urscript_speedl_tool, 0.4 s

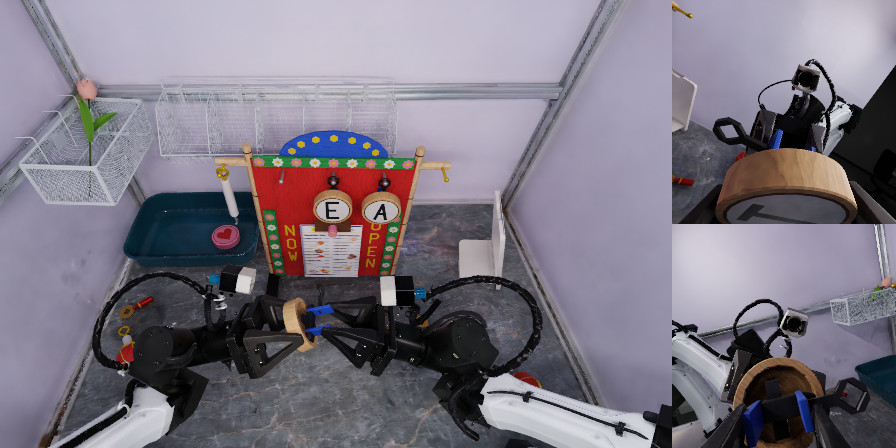R 0 489 243, -95 -28 15, 7 26 96, 40. L -49 502 242, 96 -24 11, -3 -53 -85, 78. Camera 817, 1 75 67, 100 -2 0

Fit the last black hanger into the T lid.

speedl(in_tool([-0.006, -0.009, 0.013, 0.17, -0.04, 0.05]), a=5) # right
rq_move(185) # right
speedl(in_tool([0.001, -0.004, -0.001, 0.02, 0.01, -0.01]), a=5) # left
rq_move(72) # left
